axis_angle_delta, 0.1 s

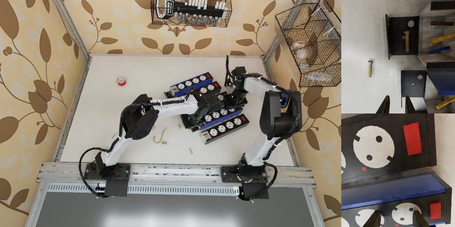R 331 -278 59, 8 2 -100, 23 -97 0, 40. L 234 -71 48, 16 7 -99, 40 -92 0, 20. Camera -184 17 884, 50 1 -87, 2 -100 0

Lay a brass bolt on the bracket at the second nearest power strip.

right position: -0.3 0.0 -0.6; rotation: -0.17 0.98 -0.05 0.9; gripper: 4.0
left position: 0.4 2.7 0.6; rotation: -0.36 0.51 -0.78 5.1; gripper: 2.1
